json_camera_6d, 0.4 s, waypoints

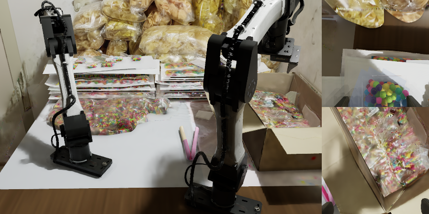R 319 -118 899, 21 56 80, 91 18 -37, 94. L -431 -218 1365, -6 51 86, 99 -5 10, 60. Camera 642, 0 -88 -48
{"right": {"position": [0.319, -0.118, 0.899], "rotation": [0.354, -0.805, 0.476, 0.911, 0.183, -0.369], "gripper": 0.094}, "left": {"position": [-0.431, -0.218, 1.365], "rotation": [-0.092, -0.860, 0.502, 0.994, -0.050, 0.096], "gripper": 0.060}}

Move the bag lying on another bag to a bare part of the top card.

{"right": {"position": [0.319, -0.118, 0.899], "rotation": [0.355, -0.805, 0.475, 0.911, 0.184, -0.369], "gripper": 0.094}, "left": {"position": [-0.427, -0.213, 1.376], "rotation": [-0.094, -0.853, 0.513, 0.994, -0.050, 0.099], "gripper": 0.061}}
